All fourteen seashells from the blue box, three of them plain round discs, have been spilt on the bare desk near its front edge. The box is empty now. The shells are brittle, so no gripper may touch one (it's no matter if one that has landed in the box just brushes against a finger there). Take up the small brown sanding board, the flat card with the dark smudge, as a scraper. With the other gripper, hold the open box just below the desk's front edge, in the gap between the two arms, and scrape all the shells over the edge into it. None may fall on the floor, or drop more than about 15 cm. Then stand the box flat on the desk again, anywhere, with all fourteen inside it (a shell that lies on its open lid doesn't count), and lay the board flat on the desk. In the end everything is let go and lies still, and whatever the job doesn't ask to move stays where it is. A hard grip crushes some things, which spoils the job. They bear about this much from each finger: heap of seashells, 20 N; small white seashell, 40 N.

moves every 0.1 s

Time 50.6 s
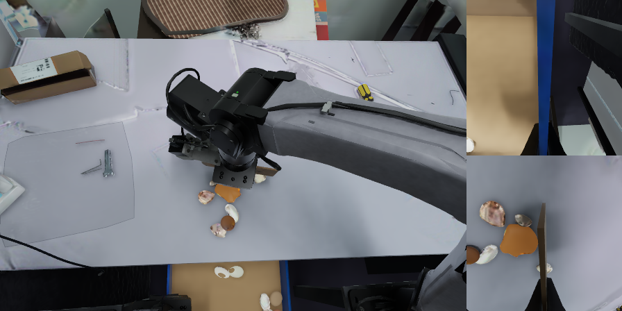C565 R509624300505598518521481596003 L477665241495598520400496496007

R500518541515501497500 L500498498500500497495
R502520534514500497500 L500498498500500497495
R504516527514501496500 L500498499500500497495
R503511522513501496500
R502510512511501496500
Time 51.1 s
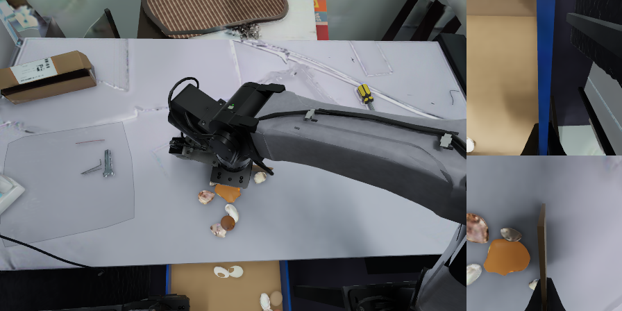C565 R508630303504597524521476595003 L476665241497598520400498495007

R502509503510502496500
R501508495509503496500
R499508486507503496500
R498507477504501496500
R496507471501499497500
